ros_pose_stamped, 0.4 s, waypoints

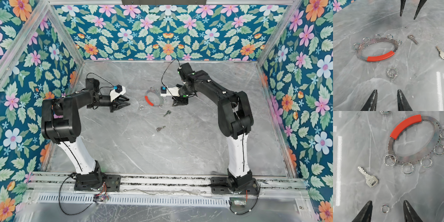R 399 -36 67, 5 47 -88, 100 0 6, 40. L 388 207 76, 26 -84 -48, -95 -31 1, 26. Camera -117 -24 879, 49 3 -87, 2 -100 -2
right_pose: {position: {x: 0.3989, y: -0.0358, z: 0.0667}, orientation: {x: -0.681, y: -0.691, z: -0.190, w: 0.149}}
right_gripper: {position: 0.0404}
left_pose: {position: {x: 0.3879, y: 0.2068, z: 0.0758}, orientation: {x: 0.698, y: -0.504, z: 0.408, w: 0.305}}
left_gripper: {position: 0.0263}

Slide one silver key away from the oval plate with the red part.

right_pose: {position: {x: 0.3779, y: -0.0214, z: 0.0510}, orientation: {x: -0.572, y: -0.797, z: -0.106, w: 0.160}}
right_gripper: {position: 0.0375}
left_pose: {position: {x: 0.3882, y: 0.2068, z: 0.0759}, orientation: {x: 0.698, y: -0.504, z: 0.408, w: 0.305}}
left_gripper: {position: 0.0265}
